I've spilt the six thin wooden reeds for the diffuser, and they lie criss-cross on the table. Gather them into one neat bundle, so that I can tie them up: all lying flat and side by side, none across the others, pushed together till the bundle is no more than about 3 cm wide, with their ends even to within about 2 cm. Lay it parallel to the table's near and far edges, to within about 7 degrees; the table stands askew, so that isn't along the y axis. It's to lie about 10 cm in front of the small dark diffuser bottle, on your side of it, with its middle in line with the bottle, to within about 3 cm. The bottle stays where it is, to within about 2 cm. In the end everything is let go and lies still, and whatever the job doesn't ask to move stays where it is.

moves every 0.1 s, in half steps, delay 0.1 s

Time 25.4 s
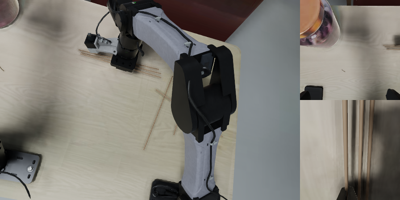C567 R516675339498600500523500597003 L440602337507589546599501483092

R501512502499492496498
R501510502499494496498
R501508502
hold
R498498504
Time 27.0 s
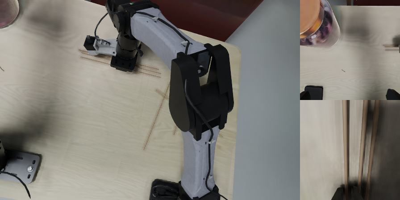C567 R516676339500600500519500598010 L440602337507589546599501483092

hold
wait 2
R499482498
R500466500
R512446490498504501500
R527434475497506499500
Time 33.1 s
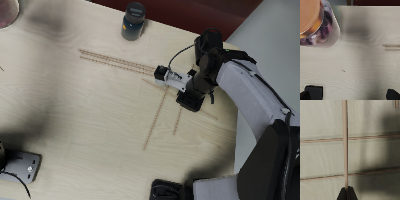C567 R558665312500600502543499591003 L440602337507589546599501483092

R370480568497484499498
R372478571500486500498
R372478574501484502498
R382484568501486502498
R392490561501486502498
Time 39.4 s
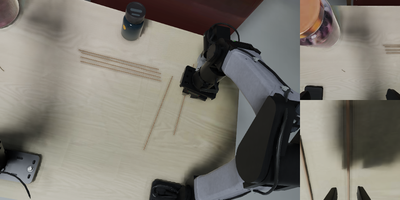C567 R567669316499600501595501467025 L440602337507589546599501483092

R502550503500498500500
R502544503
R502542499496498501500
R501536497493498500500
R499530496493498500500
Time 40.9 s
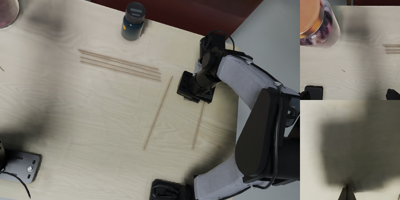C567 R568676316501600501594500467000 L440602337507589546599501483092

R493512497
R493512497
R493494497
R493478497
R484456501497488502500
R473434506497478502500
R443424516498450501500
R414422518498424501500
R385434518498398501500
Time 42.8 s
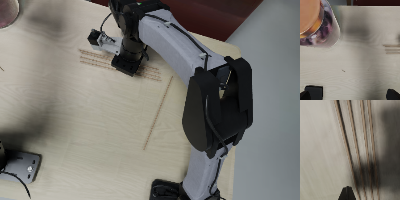C567 R517667333500600503535497594000 L440602337507589546599501483092

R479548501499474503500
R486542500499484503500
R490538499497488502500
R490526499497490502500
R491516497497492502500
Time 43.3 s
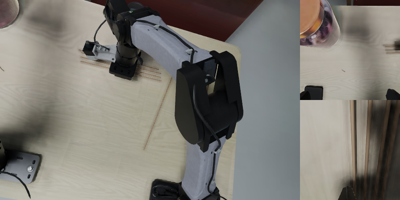C567 R516674333500600502523498597000 L440602337507589546599501483092

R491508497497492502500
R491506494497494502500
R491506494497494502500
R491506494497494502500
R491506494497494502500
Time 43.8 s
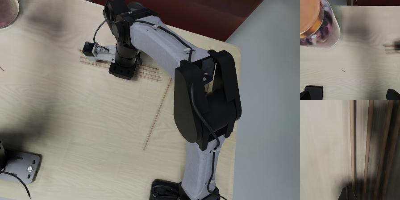C567 R515675333500600502522498598000 L440602337507589546599501483092

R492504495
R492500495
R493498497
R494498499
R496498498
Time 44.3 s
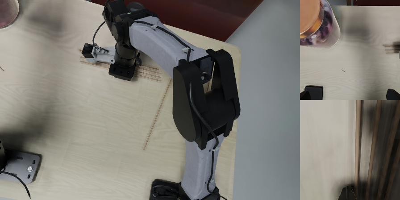C567 R515676333500600501520499598000 L440602337507589546599501483092

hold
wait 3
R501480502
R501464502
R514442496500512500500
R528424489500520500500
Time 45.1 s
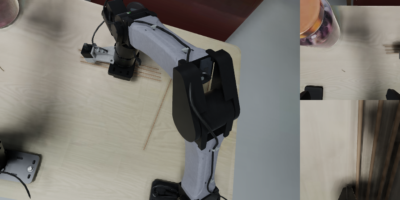C567 R514675333499600500519500598000 L440602337507589546599501483092

R569420470500548500526
R600410456503574501526
R644426439503606501518
R667448430500624500500
R672472423500634500500
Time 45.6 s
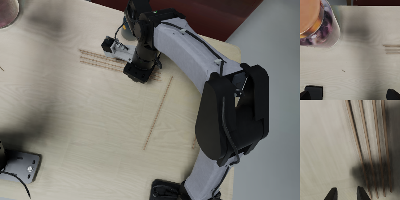C567 R530666326500600499551501586025 L440602337507589546599501483092

R667480430503638501500
R661486440509638499500
R661490450513638498500
R648506456513626498500
R635518458512616497500
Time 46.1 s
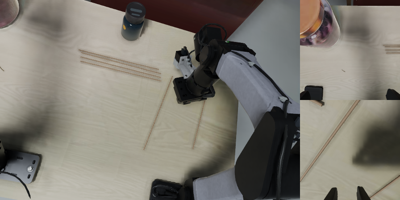C567 R564666309499600496598502518025 L440602337507589546599501483092

R596518468509586496500
R567510478509564496500
R537496495511538495500
R521490503511522495500
R513486506511514495500
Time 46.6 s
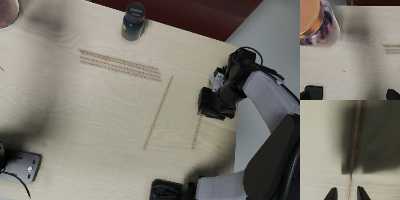C567 R579671302498600496597501474025 L440602337507589546599501483092

R512484504508512495500
R511484502508510495500
R510484501508510495500
R510486501507508496500
R507492500503506498500
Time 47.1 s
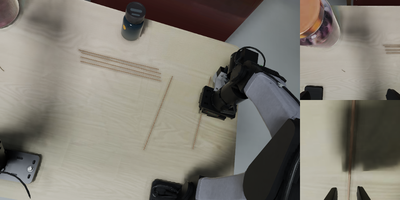C567 R580669302499600499596501471025 L440602337507589546599501483092

R506500498
R503502498
hold
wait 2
R501516504502500499500
R501530509503502498500
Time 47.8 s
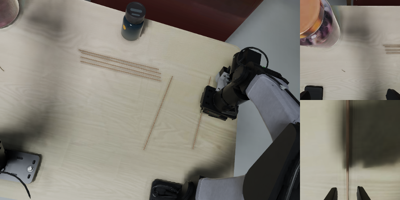C567 R580669302499600500595501468025 L440602337507589546599501483092

R500542507
R502548506
R499544503497500499500
R499540498
R500528500
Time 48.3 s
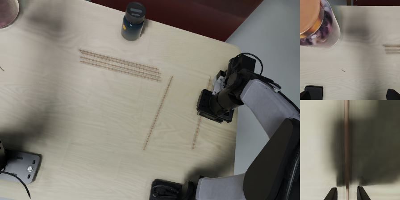C567 R580675302500600502594501467025 L440602337507589546599501483092

R499520498
R500516500
R499514498494498502500
R498514497494498502500
R498514497492498503500
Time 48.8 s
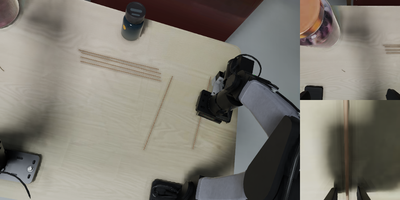C567 R580676302500600503594501467025 L440602337507589546599501483092

R498512497494498502500
R498512497494498502500
R499512498496498501475
R499512498496498501475
R494512499495498503490
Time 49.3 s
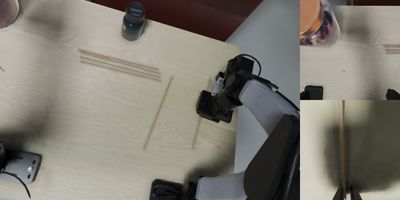C567 R581676302502600502594499467006 L440602337507589546599501483092

R493512497496498505500
R493512497496498505500
R493512497496498505500
R492494498496498505498
R492476498496498505498
R480456506498488504498
R469434511498480504498
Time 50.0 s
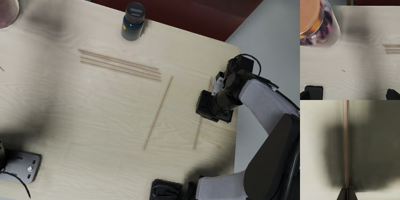C567 R581676302501600501594499467002 L440602337507589546599501483092

R434426527499452503498
R401424536499426503498
R368434546498398501498
R353444548498384501498
R345464551496374501498
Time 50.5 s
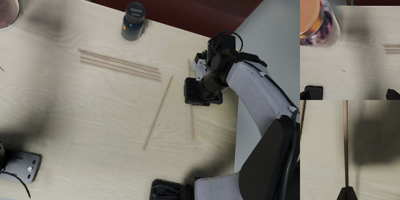C567 R565666312501600503600499505002 L440602337507589546599501483092

R348484549492372498498
R351492550492368498498
R350490552494366499498
R362492549497374499498
R373496543497384499498
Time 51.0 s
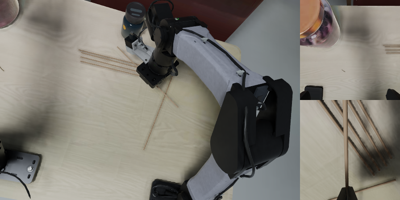C567 R533665326500600503566498575002 L440602337507589546599501483092

R409518526497410499498
R436536515497432499498
R469546501496456501498
R480546506499474503498
R486536507501484504498
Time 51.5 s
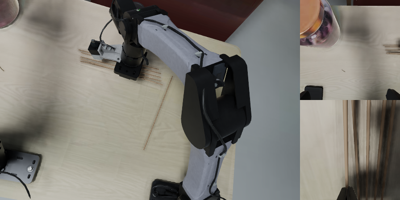C567 R519671332501600501526499597002 L440602337507589546599501483092

R489532502499488503498
R492522498497490502498
R493514497497490502498
R492506495497492502498
R492504495497492502498
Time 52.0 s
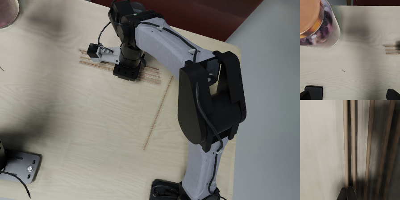C567 R518676333501600502523498597002 L440602337507589546599501483092

R494504494497494502498
R494504494497494502498
R494502494497494502498
R495502496
R495500496
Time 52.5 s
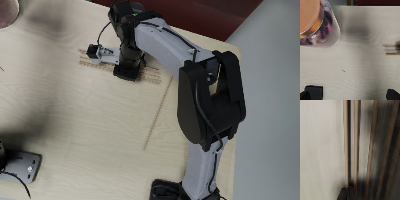C567 R518676332500600501521499598002 L440602337507589546599501483092

hold
hold
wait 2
R499498498500500500514
R500498500500500500507
hold
